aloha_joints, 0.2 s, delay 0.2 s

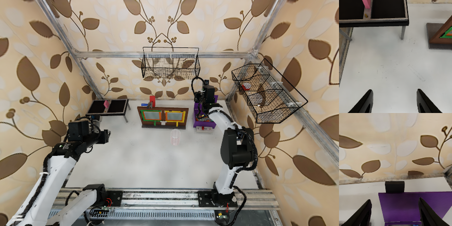R joints 6 110 88 -2 9 4, 579 -273 226, 91 -6 -40, -6 -100 0, 66. L joints 3 56 51 -42 2 2, 288 318 199, 70 0 -72, -1 -100 0, 59. Camera -55 -54 801, 63 0 -78, 0 -100 0
[0.052, 0.970, 0.890, -0.726, 0.039, 0.038, 0.60, 0.100, 1.915, 1.533, -0.033, 0.156, 0.064, 0.67]

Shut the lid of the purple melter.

[0.052, 0.970, 0.890, -0.726, 0.039, 0.038, 0.61, 0.104, 1.923, 1.543, -0.015, 0.167, 0.067, 0.68]
